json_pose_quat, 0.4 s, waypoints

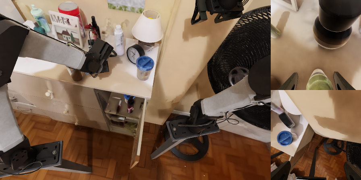R 275 -350 659, 44 1 -90, 2 -100 0, 92. L 379 62 384, 70 6 -71, 6 -100 -2, 65. Camera -122 -2 899, 53 -17 -83, -20 -98 7
{"right": {"position": [0.275, -0.350, 0.659], "rotation": [0.002, -0.974, -0.011, -0.227], "gripper": 0.092}, "left": {"position": [0.379, 0.062, 0.384], "rotation": [0.021, -0.924, -0.025, -0.380], "gripper": 0.065}}

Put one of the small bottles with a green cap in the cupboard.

{"left": {"position": [0.378, 0.059, 0.383], "rotation": [0.016, -0.926, -0.017, -0.378], "gripper": 0.064}}
